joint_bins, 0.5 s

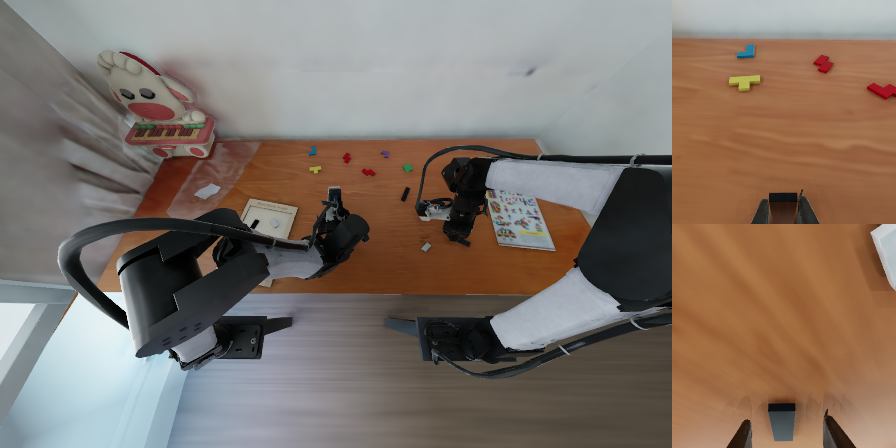R joints 2 110 67 -58 17 -56, 288 -347 21, -17 -29 -94, 87 -50 0, 36. L joints -55 119 52 31 -53 -29, 365 29 56, 94 7 -34, 7 -100 -2, 14. Camera 68 15 564, 42 1 -91, 1 -100 -1

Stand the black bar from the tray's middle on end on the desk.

128 128 128 128 128 128 99 127 127 128 127 128 128 0
